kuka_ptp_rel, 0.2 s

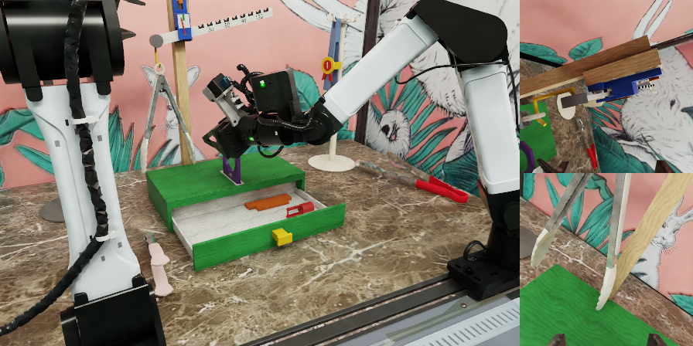R joints 49 111 64 34 24 -16, 408 68 188, 89 41 -21, 46 -82 35, 49. L joints 5 96 102 -28 59 -48, 454 201 407, 55 -81 -20, -20 -36 91, 53. Camera -320 291 410, 84 -37 -38, -40 -91 0

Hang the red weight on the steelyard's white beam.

R: PTP_REL {A1 -2.55, A2 -4.28, A3 -2.06, A4 -7.91, A5 -6.13, A6 -3.19}
R: GRIP(48.2)
L: GRIP(52.6)
